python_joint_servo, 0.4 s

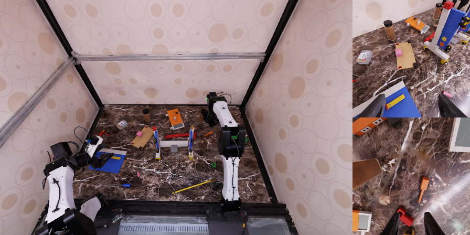R joints 5 132 122 -72 1 58, 481 -268 98, 15 -1 -99, -80 -59 -12, 32. L joints 33 53 42 -53 56 59, 233 295 198, 68 -54 -50, -62 -78 0, 73. Camera -121 -72 885, 64 2 -77, 2 -100 -1
right.servo_j([0.087, 2.297, 2.132, -1.253, 0.025, 1.019])
right.gripper.move(0.032)
left.servo_j([0.584, 0.927, 0.741, -0.921, 0.972, 1.028])
left.gripper.move(0.073)

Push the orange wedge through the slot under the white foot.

right.servo_j([0.065, 2.382, 2.219, -1.360, 0.070, 1.151])
right.gripper.move(0.031)
left.servo_j([0.584, 0.927, 0.741, -0.924, 0.976, 1.031])
